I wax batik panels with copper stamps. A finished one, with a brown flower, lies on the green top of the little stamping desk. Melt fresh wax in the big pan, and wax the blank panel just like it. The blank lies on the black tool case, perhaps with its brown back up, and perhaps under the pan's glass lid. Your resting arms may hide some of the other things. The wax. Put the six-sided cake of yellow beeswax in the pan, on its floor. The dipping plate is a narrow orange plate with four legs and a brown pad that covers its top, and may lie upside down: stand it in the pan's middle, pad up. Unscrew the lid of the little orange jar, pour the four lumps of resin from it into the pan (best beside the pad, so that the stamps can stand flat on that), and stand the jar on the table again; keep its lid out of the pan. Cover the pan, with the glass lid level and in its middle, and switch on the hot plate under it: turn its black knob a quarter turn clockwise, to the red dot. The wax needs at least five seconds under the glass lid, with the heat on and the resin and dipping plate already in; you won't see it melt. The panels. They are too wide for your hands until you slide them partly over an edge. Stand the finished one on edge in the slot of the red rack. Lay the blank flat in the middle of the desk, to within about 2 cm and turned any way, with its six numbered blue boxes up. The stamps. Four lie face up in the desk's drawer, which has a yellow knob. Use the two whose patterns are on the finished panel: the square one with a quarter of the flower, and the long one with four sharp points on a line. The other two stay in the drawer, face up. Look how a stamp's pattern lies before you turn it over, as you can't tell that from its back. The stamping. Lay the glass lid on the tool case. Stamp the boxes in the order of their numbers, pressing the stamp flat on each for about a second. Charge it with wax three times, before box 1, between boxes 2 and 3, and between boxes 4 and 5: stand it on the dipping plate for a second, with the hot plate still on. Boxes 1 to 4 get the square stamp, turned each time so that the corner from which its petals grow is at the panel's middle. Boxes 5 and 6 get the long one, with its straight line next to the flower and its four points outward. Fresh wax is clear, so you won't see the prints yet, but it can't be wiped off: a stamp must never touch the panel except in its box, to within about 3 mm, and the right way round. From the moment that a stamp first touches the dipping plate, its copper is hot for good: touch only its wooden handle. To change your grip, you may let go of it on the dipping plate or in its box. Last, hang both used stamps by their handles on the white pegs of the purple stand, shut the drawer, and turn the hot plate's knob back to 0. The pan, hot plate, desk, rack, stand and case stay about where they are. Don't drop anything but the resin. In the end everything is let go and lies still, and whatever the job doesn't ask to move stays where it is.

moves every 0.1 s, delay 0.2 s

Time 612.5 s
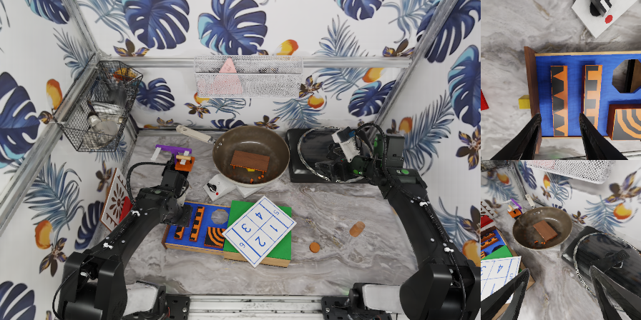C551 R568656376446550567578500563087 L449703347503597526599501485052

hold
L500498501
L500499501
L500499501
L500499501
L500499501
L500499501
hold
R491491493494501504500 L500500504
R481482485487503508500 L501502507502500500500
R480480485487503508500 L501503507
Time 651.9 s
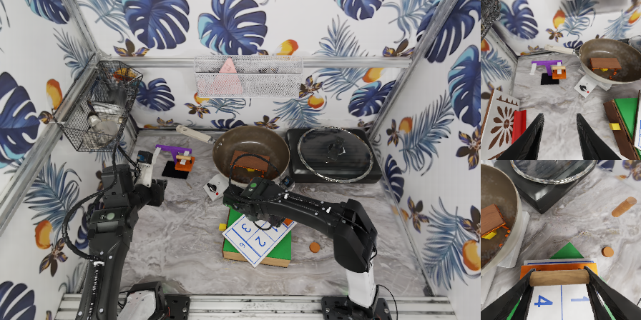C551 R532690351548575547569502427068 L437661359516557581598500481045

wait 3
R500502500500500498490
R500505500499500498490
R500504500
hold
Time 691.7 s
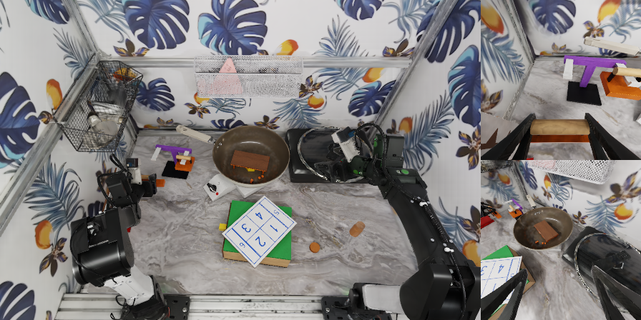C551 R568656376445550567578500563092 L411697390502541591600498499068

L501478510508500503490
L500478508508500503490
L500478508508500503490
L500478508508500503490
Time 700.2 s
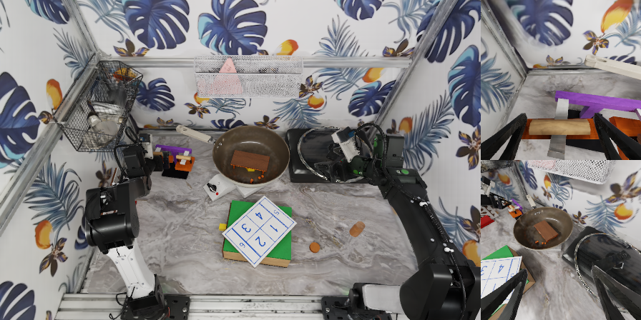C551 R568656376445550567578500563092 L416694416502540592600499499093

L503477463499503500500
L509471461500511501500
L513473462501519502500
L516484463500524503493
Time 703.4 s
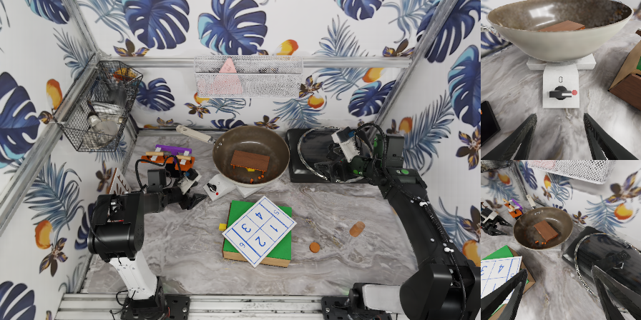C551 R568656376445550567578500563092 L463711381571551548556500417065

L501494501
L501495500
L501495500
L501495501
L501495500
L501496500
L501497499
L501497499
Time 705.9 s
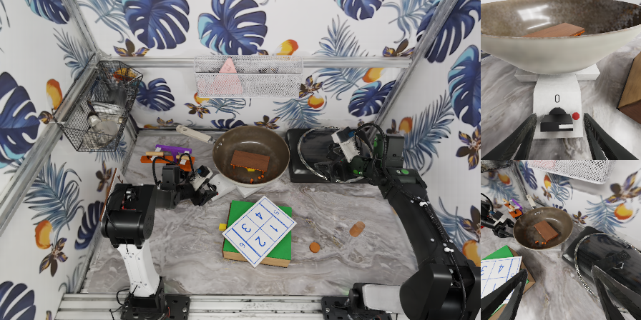C551 R568656376445550567578500563093 L473714387574548546554499416065

L498509503500498503468
L498509502500498502484
L499508500499499502493
L499508500499499502493
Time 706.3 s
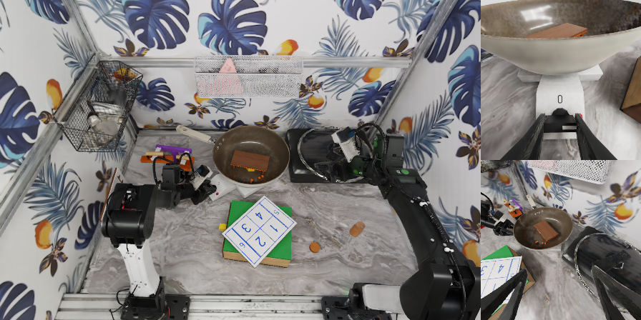C551 R568656376445550567578500563093 L473714388573548548555500416040

L499508500499499502493
L497506505497491499490
L494505509494484497490
L494504509491478495490
L494505507489474494490
L494505505488472493490
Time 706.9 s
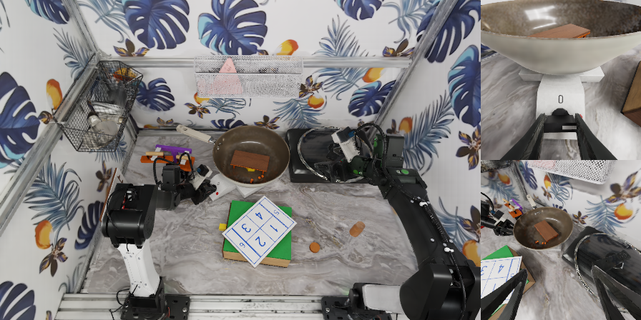C551 R568656376445550567578500563093 L473714388572548550559496419040

L494505504488471493490
L494505504489471492490
L494505503489470492490
L493506503489470492490
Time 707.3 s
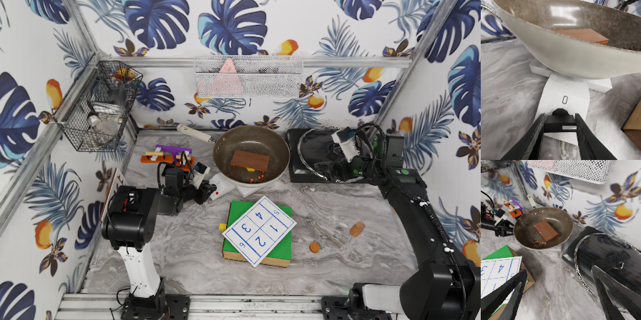C551 R568656376445550567578500563093 L473714389563549560574484435040

L493507502489471492490
L493508500489471492490
L493510499489471492490
L492511497489471493490
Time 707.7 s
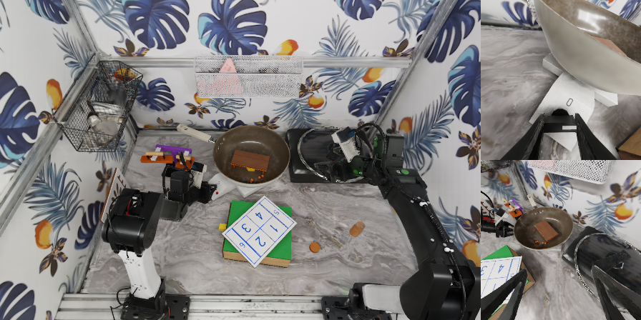C551 R568656376445550567578500563093 L472714390551551570586471458040

L492512496488471493490
L492513495488471493490
L492513494487471493490
L492514493487472494490
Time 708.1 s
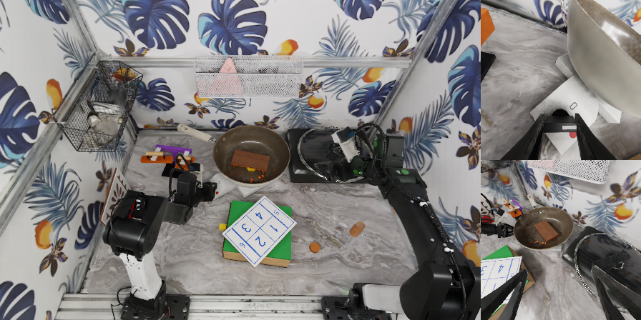C551 R568656376445550567578500563093 L471714390537553576590460484040

L492515492486472494490
L492515491485473494490
L491516490485473495490
L492516489485473495490
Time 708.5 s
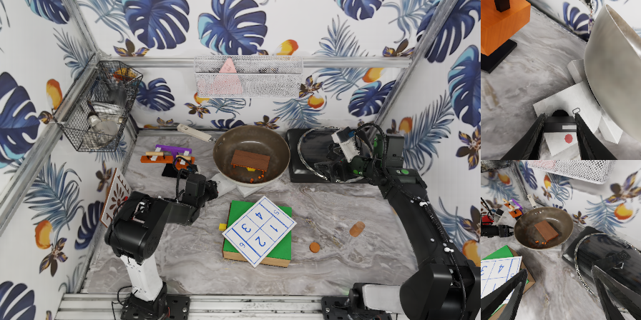C551 R568656376445550567578500563093 L471714390520557579588453511040

L492516488485473494490
L492516487485473494490
L493516486485474494490
L498511490489481495490
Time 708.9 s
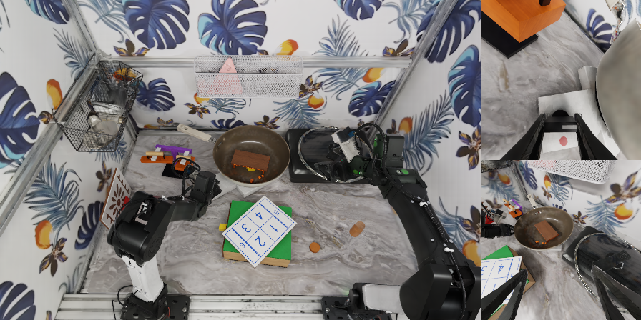C551 R568656376445550567578500563093 L470715390505564577579450537040

L503507495493489496490
L502507496495492497490
L499507497496494498490
L497507497496495498521
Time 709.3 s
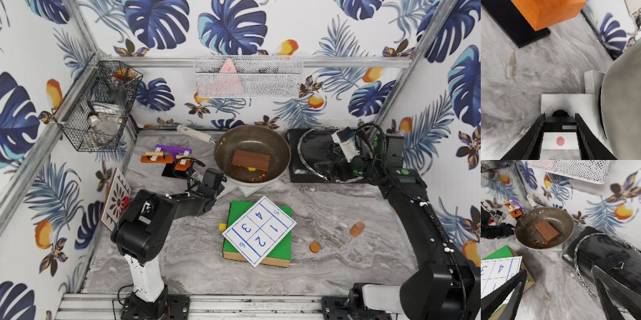C551 R568656376445550567578500563093 L472715389498569573571450550040

L496507497497495498521
L496506497497496499514
L496504497498498500500
L497502498
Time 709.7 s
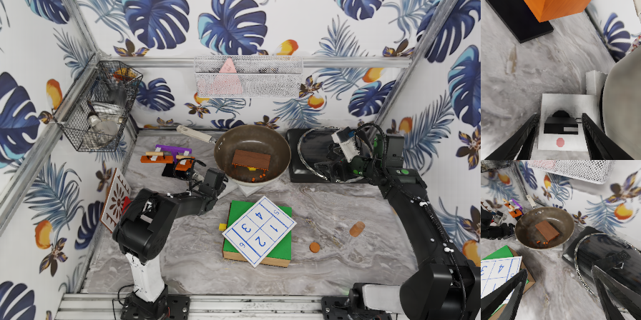C551 R568656376445550567578500563093 L472716389497570571567449553060

L497501499
L497496493499501503500
L497491487500503504500
L498482479501505504500
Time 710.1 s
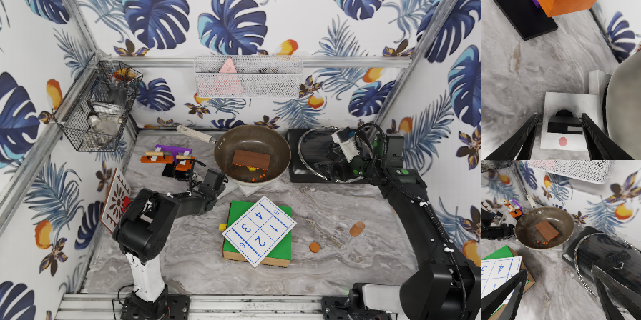C551 R568656376445550567578500563093 L472717388496571570566450555060

L498473472503507505500
L498473474504506504500
L498479481504505503500
L497489489503503503500
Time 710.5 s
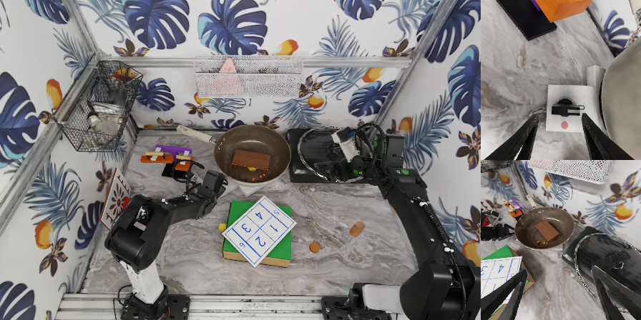C551 R568656376445550567578500563093 L472712383498571571569450552060

L496496492501502503500
L496498494501501503500
L496497495501501503500
L496497495501501503500
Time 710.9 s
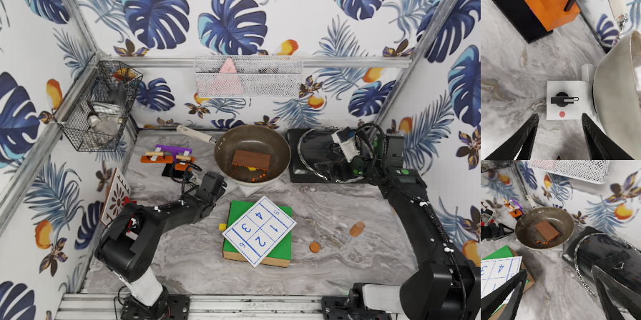C551 R568656376445550567578500563093 L472709380500569572570449550060

L496497495501501503500
L497496496
L498497498
L499498500
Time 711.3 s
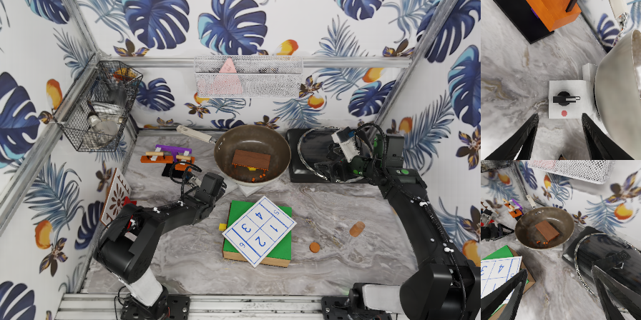C551 R568656376445550567578500563093 L472709379499569572571450549060

hold
hold
hold
L496493489496499502500
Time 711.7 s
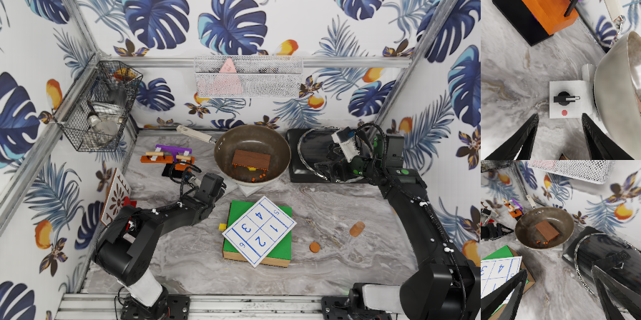C551 R568656376445550567578500563093 L471708379498569573572451548060

L492486479492499504500
L493464474493498504500
L495446475496498502500
L502441488502499498500
L506449496505499495500
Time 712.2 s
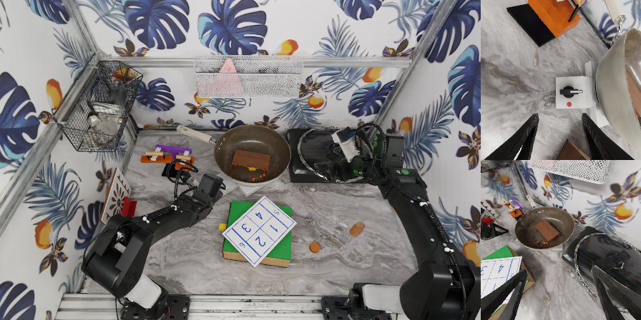C551 R568656376445550567578500563093 L470702373496572569574456550060

L504474499502499497500
L503491500
L501497501
L502495503
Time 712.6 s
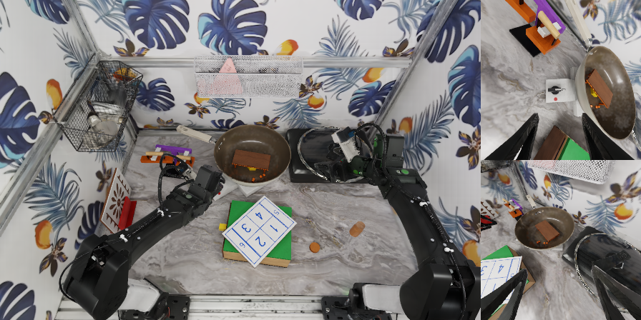C551 R568656376445550567578500563093 L471687371499568573574451547060

L503494504501498497500
L503494504501498497500
L503495504501499498500
L502497503
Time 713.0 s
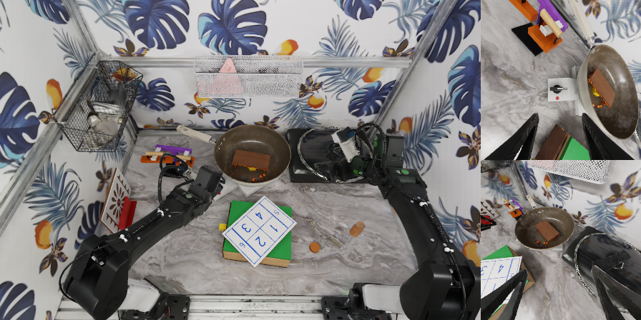C551 R568656376445550567578500563093 L471687371498569572573452548060

hold
L500502501
L500503500
L500502500
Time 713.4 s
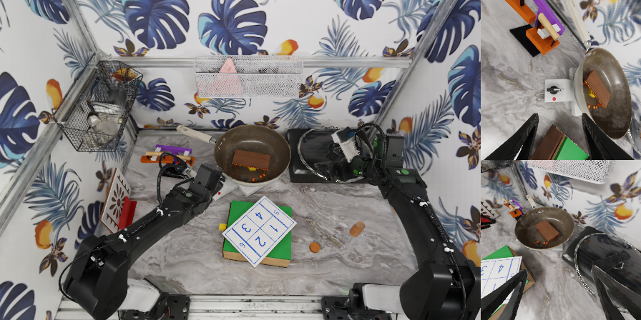C551 R568656376445550567578500563093 L471686372499568573572450548060

hold
hold
hold
hold
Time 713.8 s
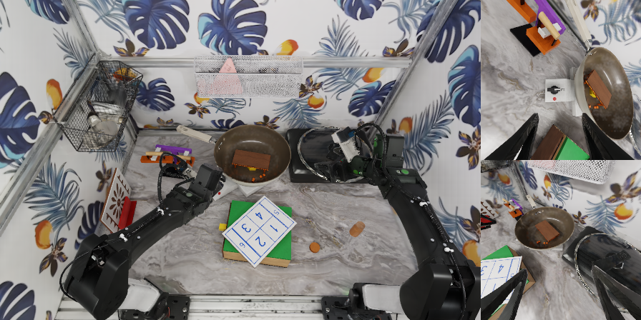C551 R568656376445550567578500563093 L471686372499569573572450548060

hold
hold
hold
hold
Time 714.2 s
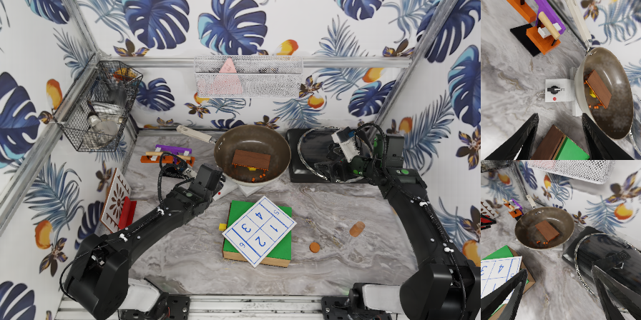C551 R568656376445550567578500563093 L471686372499569573572450548060

hold
hold
hold
hold
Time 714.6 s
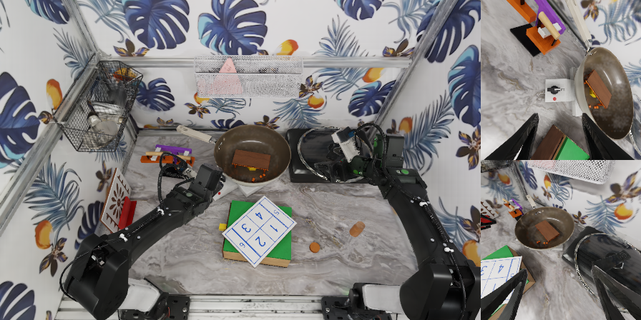C551 R568656376445550567578500563093 L471686372499569573572450548060

hold
hold
hold
hold
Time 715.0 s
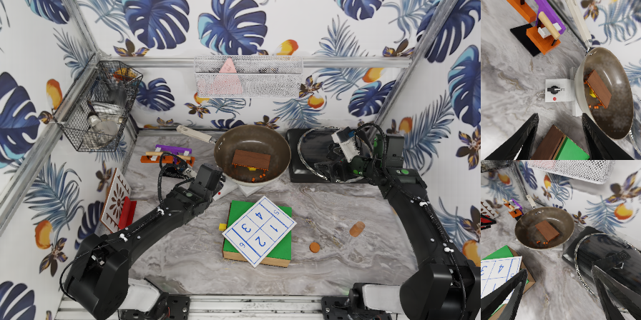C551 R568656376445550567578500563093 L471686372499569573572450548060

done
